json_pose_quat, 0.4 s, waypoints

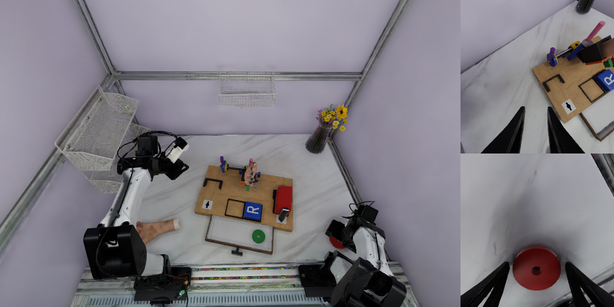R 131 -402 19, 20 -16 -97, -62 -79 0, 81. L 368 245 217, 53 -47 -70, -67 -74 -1, 34. Camera -119 71 883, 63 -2 -77, -2 -100 1
{"right": {"position": [0.131, -0.402, 0.019], "rotation": [0.042, 0.937, -0.325, 0.123], "gripper": 0.081}, "left": {"position": [0.368, 0.245, 0.217], "rotation": [0.134, 0.861, -0.332, 0.361], "gripper": 0.034}}

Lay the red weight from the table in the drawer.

{"right": {"position": [0.131, -0.402, 0.016], "rotation": [0.044, 0.937, -0.324, 0.123]}}
